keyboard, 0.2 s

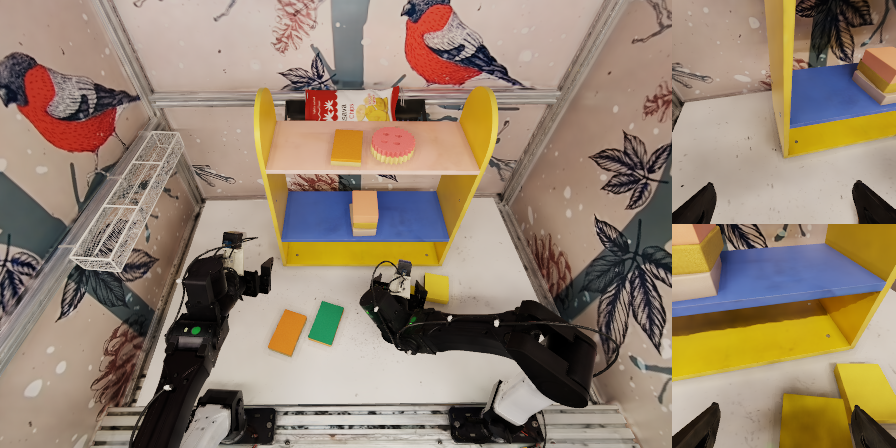R 162 772 440, 21 38 90, 97 1 -23, 93. L -205 642 427, 19 37 91, 98 0 -20, 93. Camera 898, -1 77 64, 100 1 0

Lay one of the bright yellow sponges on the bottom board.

R> d16 f41 s7 k1 e1 l2
